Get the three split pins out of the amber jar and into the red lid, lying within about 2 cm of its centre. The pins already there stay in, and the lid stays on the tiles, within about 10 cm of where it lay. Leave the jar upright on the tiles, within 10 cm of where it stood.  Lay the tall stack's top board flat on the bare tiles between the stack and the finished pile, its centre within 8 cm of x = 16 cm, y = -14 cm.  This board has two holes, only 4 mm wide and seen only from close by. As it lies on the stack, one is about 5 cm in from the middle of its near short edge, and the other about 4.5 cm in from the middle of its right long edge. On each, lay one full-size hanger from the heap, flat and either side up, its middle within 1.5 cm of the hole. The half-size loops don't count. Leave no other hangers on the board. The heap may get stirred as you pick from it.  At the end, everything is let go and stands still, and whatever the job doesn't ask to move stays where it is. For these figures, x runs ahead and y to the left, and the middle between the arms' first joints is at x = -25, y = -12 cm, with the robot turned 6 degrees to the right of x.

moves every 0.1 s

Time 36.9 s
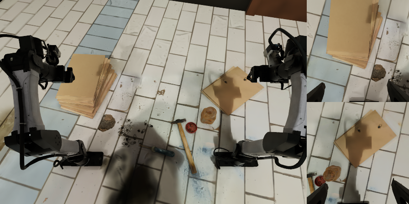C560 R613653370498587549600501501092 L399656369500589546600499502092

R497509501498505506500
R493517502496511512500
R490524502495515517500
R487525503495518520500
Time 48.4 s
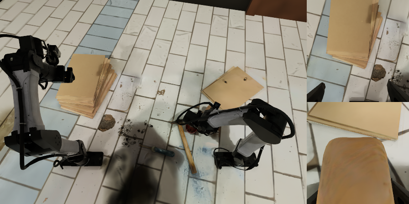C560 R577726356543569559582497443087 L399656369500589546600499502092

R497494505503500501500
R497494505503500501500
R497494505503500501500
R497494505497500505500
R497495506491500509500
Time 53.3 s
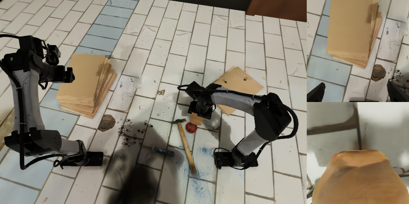C560 R559719356505599510594499467070 L399656369500589546600499502092

R500497503503501500500
R500497502
R500497501
R499497500
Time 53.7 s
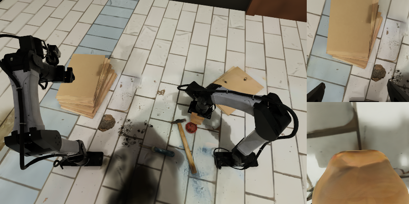C560 R559718356505599511594499466070 L399656369500589546600499502092

R499498500
hold
hold
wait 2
R500501499502500499500
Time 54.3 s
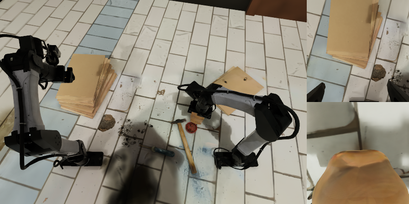C560 R559718357505599512594500466070 L399656369500589546600499502092

R499501498505500498500
R500502497507500496500
R504504495507501494500
R507507494506502493500
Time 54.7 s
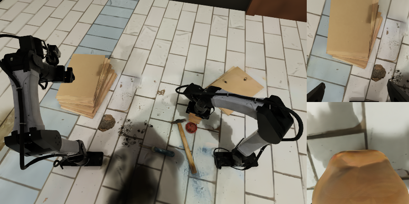C560 R556717357505598521595502468070 L399656369500589546600499502092

R508507495507502493500
R508507495507502494500
R508506496507502494500
R508506496507502493500
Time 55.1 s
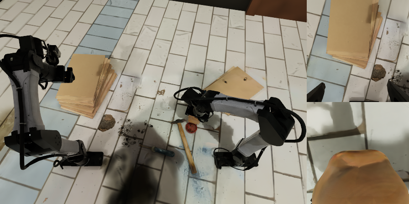C560 R556717356508595529595502468070 L399656369500589546600499502092

R508506496508502493500
R508506495508502493500
R509506495508502493500
R509505496508503493500
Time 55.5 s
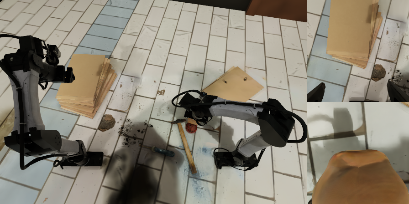C560 R555717355511592537595502468070 L399656369500589546600499502092

R509505496508503493500
R509505496509503494500
R509505496509502494500
R509504496509502493500
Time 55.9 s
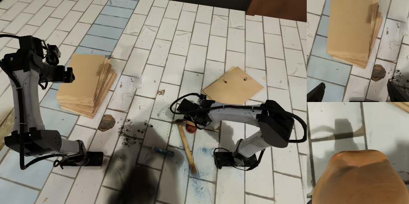C560 R555718354514588545595502468070 L399656369500589546600499502092

R509503497508502493500
R509503497508502493500
R510504497508502494500
R509505497508502494500
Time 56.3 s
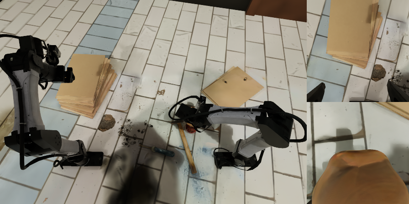C560 R555717353516584552595502468070 L399656369500589546600499502092

R510505497507502493500
R509504497507502493500
R510505497507502493500
R511506496507502492500
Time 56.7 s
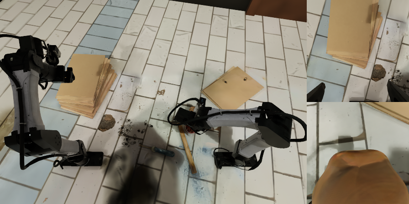C560 R554716352517579559595504468070 L399656369500589546600499502092

R511507496507502491500
R511508496507502491500
R512509497507502491500
R513508497507502491500
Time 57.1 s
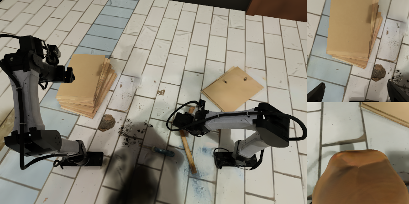C560 R553715351518574565594505468070 L399656369500589546600499502092

R512508497507502490500
R512507496507502491500
R512507496507502491500
R511506497508502491500
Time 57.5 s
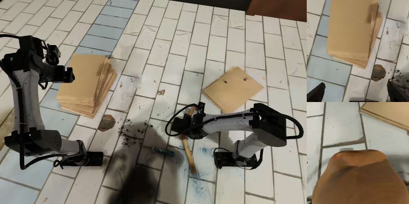C560 R553715350521569569594504467070 L399656369500589546600499502092

R511507497508502491500
R511507498508502491500
R510505498508502491500
R511505499506501492500
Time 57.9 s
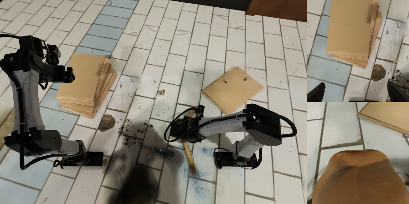C560 R554716349524563574594503466070 L399656369500589546600499502092

R509504500504501494500
R508504501503501495500
R508505500502500494500
R511497501498501496500
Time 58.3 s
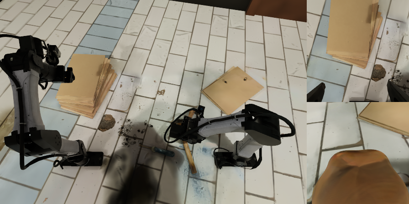C560 R554715349525561575594503466070 L399656369500589546600499502092

R515488502494502498500
R517491504487503503500
R516496506482504509500
R517505505478503509500
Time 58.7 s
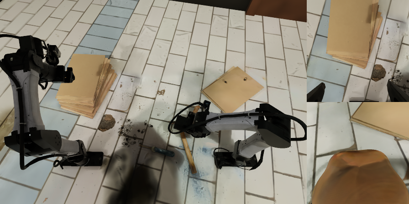C560 R559711352526569567591505460070 L399656369500589546600499502092

R516511502475501509500
R516514500474500509500
R515515499474499510500
R514514498474499511500
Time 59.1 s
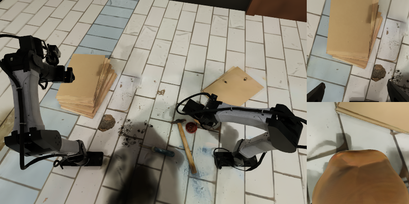C560 R566713355523585548588504452070 L399656369500589546600499502092

R512513498474499513500
R509510498474499514500
R506507500475498515500
R504506502476498516500
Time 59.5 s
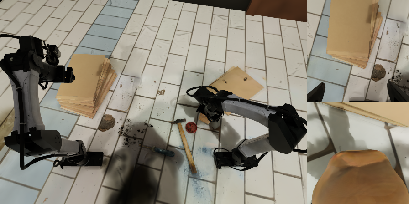C560 R573716357515595526584502446070 L399656369500589546600499502092

R505508502476498516500
R504512501477499516500
R502513501480498516500
R499512500483498514500
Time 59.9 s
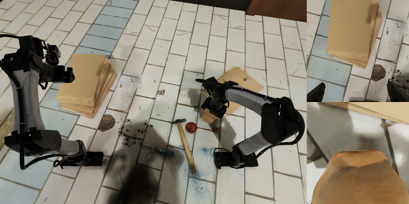C560 R577719358505600504581498442070 L399656369500589546600499502092

R496511499488497511500
R494510500493497509500
R494510500495497507500
R496511500496498506500
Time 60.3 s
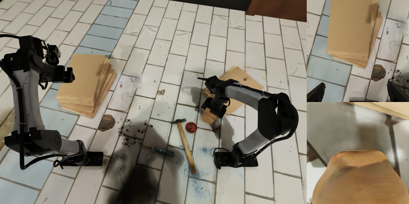C560 R577722359500600498582499443070 L399656369500589546600499502092

R497512498495499505500
R498513497495499504500
R498513495495499504500
R499510495495499504500
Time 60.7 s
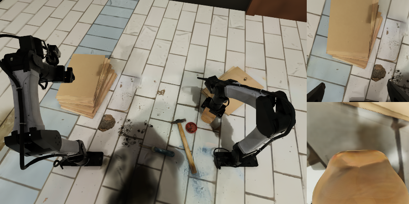C560 R577723360499600498582500443070 L399656369500589546600499502092

R500509493495499503500
R500508492495499503500
R499508492495499503500
R499508492495499503500
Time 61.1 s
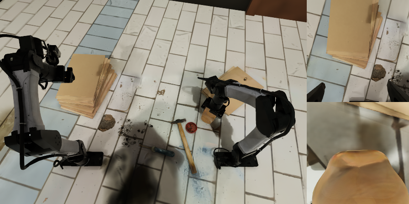C560 R577724359498600496582500443070 L399656369500589546600499502092

R499507494496499502500
R499504496
R499502499
R500501499
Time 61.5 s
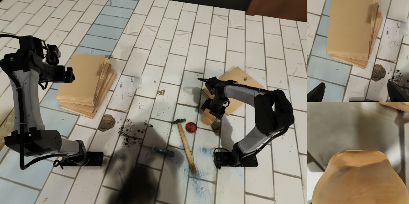C560 R577725358496600493583499444070 L399656369500589546600499502092

hold
hold
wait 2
R500500501500500500519
R501500500500500500519
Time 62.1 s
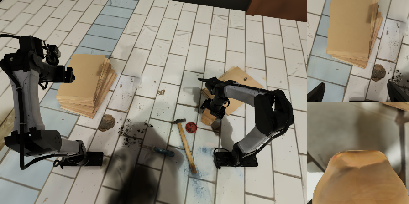C560 R577726358496600493583499444082 L399656369500589546600499502092

R500500501500500500511
R500499500
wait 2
R500499500506500495500
R500499500512500491500
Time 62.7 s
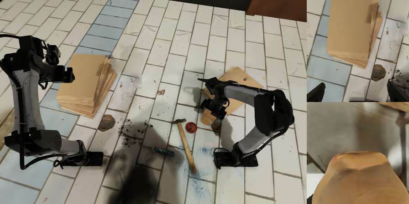C560 R576727358497600495583500444088 L399656369500589546600499502092

R500498499517501487500
R502494501520502485500
R505493503522504484500
R508493503522505483500
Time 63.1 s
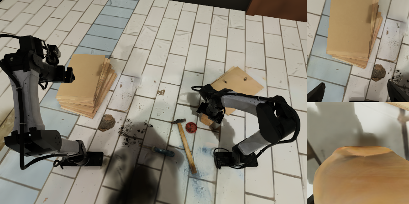C560 R575727357508599513585500447088 L399656369500589546600499502092

R508492503523505482500
R508491505524506483500
R508490506525506483500
R508489507525506484500
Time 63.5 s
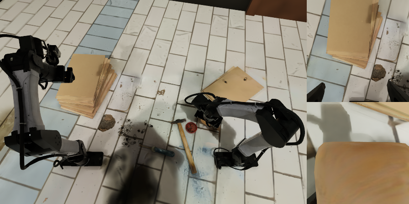C560 R575728356523592532585497448088 L399656369500589546600499502092

R508488507526505484500
R508489507526505484500
R508490506526505484500
R507491506527505484500
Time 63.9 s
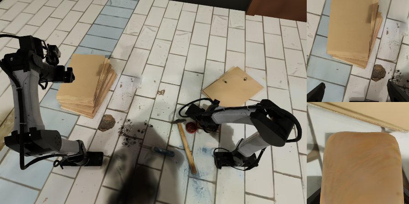C560 R575728356535579550585496447088 L399656369500589546600499502092

R507490506521505489495
R506489507516504494495
R504489507512503498492
R502491505508502498492
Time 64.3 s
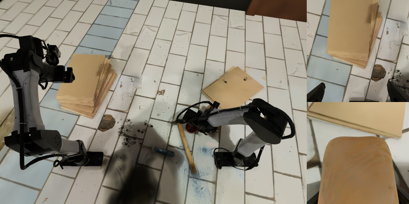C560 R576727356541571557583497444079 L399656369500589546600499502092

R501492504506501498492
R501493503506501499492
R500495503505501499492
R500496502503500499492
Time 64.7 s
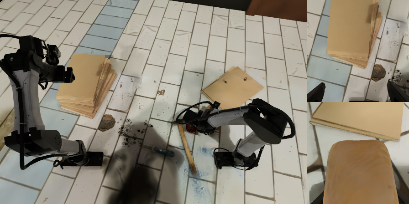C560 R576725357542568560582499443070 L399656369500589546600499502092

R500498501501500499492
R500499501500500500495
R499500500500500500495
R499490499495502506506
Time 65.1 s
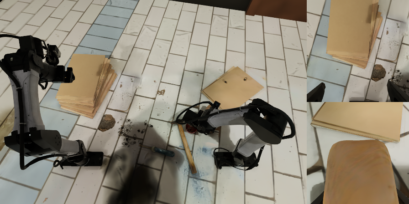C560 R577725357543567560582498443070 L399656369500589546600499502092

R498480499490504512500
R492478501488505520500
R487482502487505525500
R488490498483503524500
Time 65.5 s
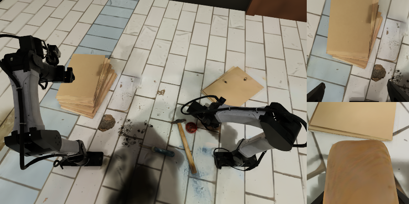C560 R578719357537579549577503437070 L399656369500589546600499502092

R487494496481503524500
R485494496482502525500
R483493496483502526500
R483492496483502526500
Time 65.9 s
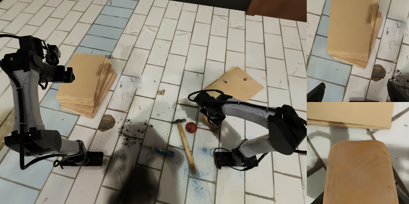C560 R578718356525592531571505429070 L399656369500589546600499502092

R482491497484502527500
R482491498484501527500
R482490498485501527500
R481490498485501528500
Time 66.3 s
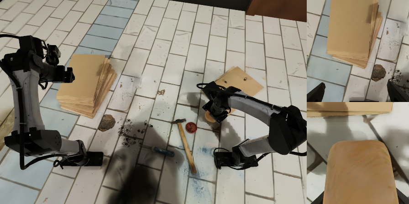C560 R577716355507599513564506423070 L399656369500589546600499502092

R481492498485501528500
R481494498485501528500
R480494498486502528500
R480493499486502528500
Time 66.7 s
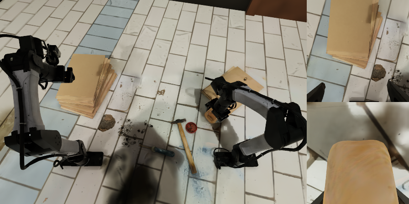C560 R577717353488599496557503418070 L399656369500589546600499502092

R481492500487502528500
R481492502488503529500
R482491503488503529500
R482493503489504529500
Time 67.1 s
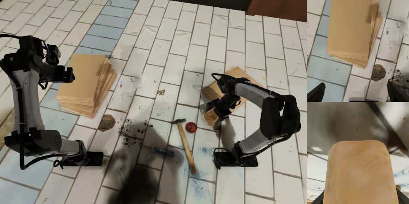C560 R576718351468593479550498414070 L399656369500589546600499502092

R482495505490504530500
R483496506493503526500
R485497506496502521500
R487499505498501517500
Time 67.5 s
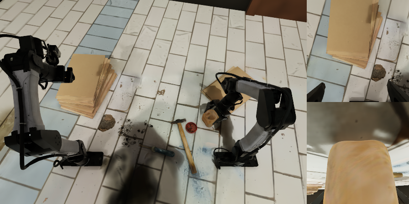C560 R573718351451582471547497412070 L399656369500589546600499502092

R490502504498502515500
R493504504497502514500
R494503503498501510500
R496502503500500507500
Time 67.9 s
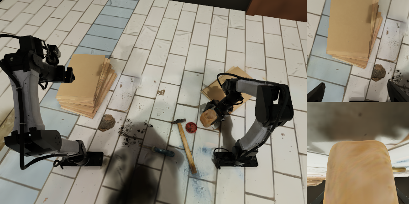C560 R571719352442576469544497410070 L399656369500589546600499502092

R497502503501499504500
R498502503501500504500
R498502503501500504500
R498501502501500504500
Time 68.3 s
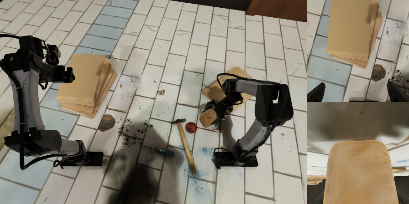C560 R571719352441575469545498411070 L399656369500589546600499502092

R499501502
R499501502
R499501502
hold
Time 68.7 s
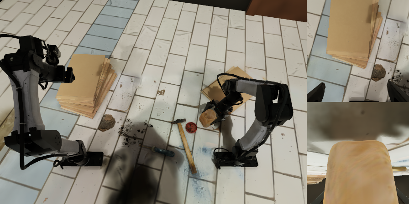C560 R571719352441574469545498411070 L399656369500589546600499502092

R500501502501500501522 L496507506498493497500
R500501501501500501522 L492514513497486493500
R508489505500500502513 L489521518495479490500
R517476509 L487527518493476489500
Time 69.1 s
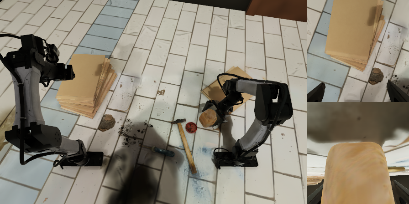C560 R573718351441574467545496411091 L398659373500590544599494513092

R523468516503500502500 L486528516493474488500
R525466521506499501500 L485527516493473488500
R521467524511498500500 L485527514493473488500
R518467529515498499500 L486527514493473489500
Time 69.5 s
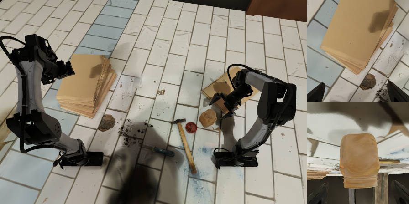C560 R580708357440574470544499410091 L394667379500592538592485537092

R512475523513498499500 L490521509495480492500
R508474525517498498500 L489522509495479492500
R505472529520499498500 L487525509495477491500
R504475524518500498500 L485530511493474490500
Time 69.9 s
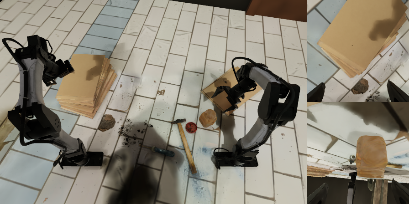C560 R582704365442579480545511411091 L391673382500594535581479555092

R502479515513500499500 L485533510492473489500
R501485506507500500500 L485533510493472490500
R501487505506500500500 L485533509493472490500
R501487506506500500500 L485533507493472490500
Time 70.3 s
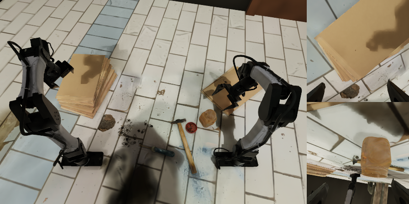C560 R583702367442580483546514412091 L387682387500595530562476574092

R501487505506500500500 L485534506493472490500
R500489504505500500500 L486534505493471491500
R500492502 L487535504492471491500
R499496501 L487537503492472491500
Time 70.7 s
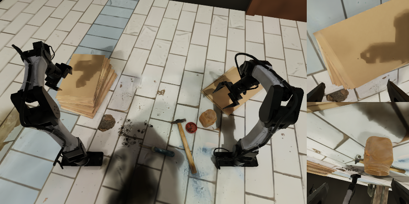C560 R583699368442581487546519413091 L383691389501597525539476589092

L487538502493474492500
L490533500494479493500
L493529498495485495500
L495525497497489496500
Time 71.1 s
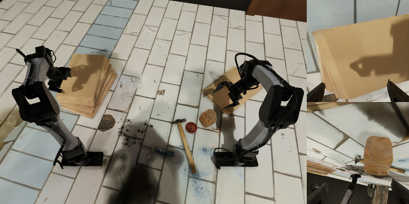C560 R583699368442581487546518413091 L380699391502598522521478595092

L496523496497492497500
L497521496496494498500
L497519496497495498500
L497519496497496498500
